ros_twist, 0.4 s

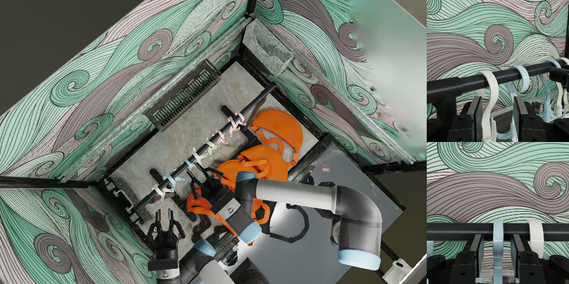R 564 111 676, 100 -2 0, -2 -100 1, 25. L 523 287 677, 78 -63 0, -63 -78 0, 28. Camera 470 107 1645, 12 -11 -99, -69 -72 0

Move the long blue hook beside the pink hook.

right_twist: {linear: {x: -0.002, y: 0.000, z: 0.000}, angular: {x: 0.00, y: 0.00, z: 0.01}}
right_gripper: {position: 0.000}
left_twist: {linear: {x: 0.001, y: 0.001, z: 0.001}, angular: {x: 0.00, y: 0.00, z: 0.00}}
left_gripper: {position: 0.028}
